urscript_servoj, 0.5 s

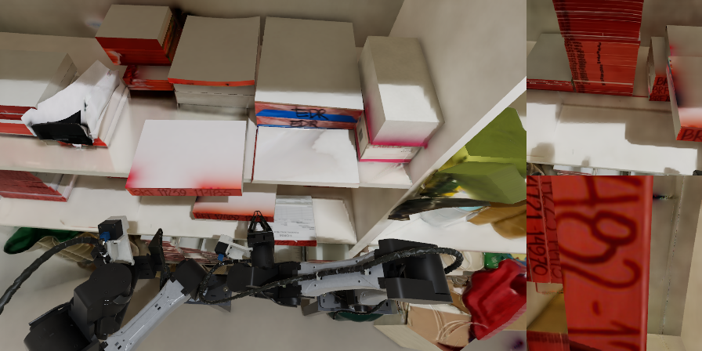R joints 91 84 37 8 79 -52, 161 57 187, 98 16 -12, 11 4 99, 33. L joints -38 7 67 -91 -38 -22, 70 308 295, 91 7 -42, 8 -100 1, 83. Camera -96 39 887, 48 1 -87, 5 -100 1
servoj([1.5835, 1.4614, 0.6443, 0.1310, 1.3779, -0.9138]) # right
rq_move(164) # right
servoj([-0.6710, 0.1308, 1.1635, -1.5946, -0.6694, -0.3813]) # left
rq_move(29) # left

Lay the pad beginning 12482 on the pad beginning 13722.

servoj([1.5827, 1.4681, 0.6413, 0.2332, 1.4017, -0.9187]) # right
rq_move(255) # right
rq_move(27) # left
